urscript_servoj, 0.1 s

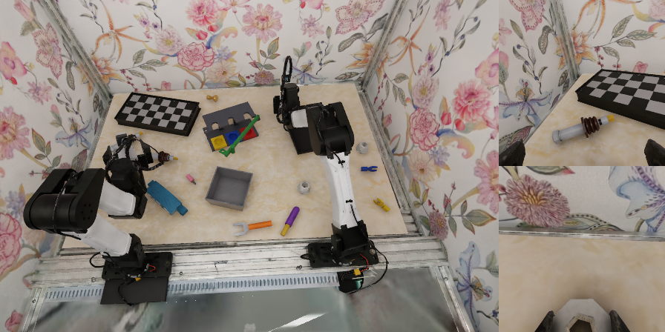R joints 12 144 96 20 10 4, 643 -201 33, 89 1 -46, 1 -100 1, 41. L joints -3 90 10 76 -25 10, 351 357 145, 93 37 -6, 36 -91 -19, 94. Camera -183 -39 834, 53 0 -85, -5 -100 -3
servoj([0.2033, 2.5053, 1.6684, 0.3553, 0.1675, 0.0623]) # right
rq_move(142) # right
servoj([-0.0461, 1.5733, 0.1807, 1.3271, -0.4384, 0.1720]) # left
rq_move(0) # left

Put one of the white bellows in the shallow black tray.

servoj([0.2034, 2.4506, 1.6451, 0.3609, 0.1669, 0.0643]) # right
rq_move(255) # right
